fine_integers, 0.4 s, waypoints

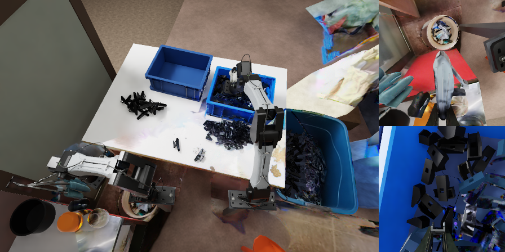R 533 -106 100, 39 39 -83, 5 -91 -40, 13. L 30 438 104, -1 -2 -100, -45 -89 2, 10. Camera -133 43 959, 46 3 -89, 5 -100 -1
53311,-10579,9951,-26672,541,-5568,1310,3048,43818,10378,30394,-7195,-79,1036

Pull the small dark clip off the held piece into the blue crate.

53304,-10541,9961,-26637,569,-5534,3771,3060,43796,10342,30392,-7200,-54,4934
